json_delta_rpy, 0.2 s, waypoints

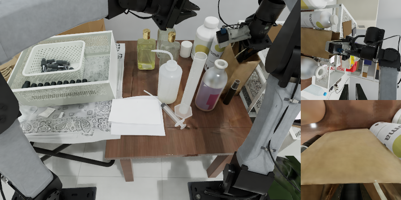R 397 -348 158, 10 0 -100, 100 -3 10, 22. L 358 -137 329, 30 -89 -33, 10 -32 94, 12. Camera -98 -1 554, 62 -5 -78, -5 -100 2

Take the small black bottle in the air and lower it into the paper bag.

{"right": {"position": {"x": 1.3, "y": 3.4, "z": -31.4}, "rotation": {"roll": -0.4, "pitch": 0.8, "yaw": 0.4}, "grip": 0.12}, "left": {"position": {"x": -2.2, "y": 1.9, "z": -13.0}, "rotation": {"roll": 2.4, "pitch": -6.3, "yaw": 1.4}, "grip": 0.12}}
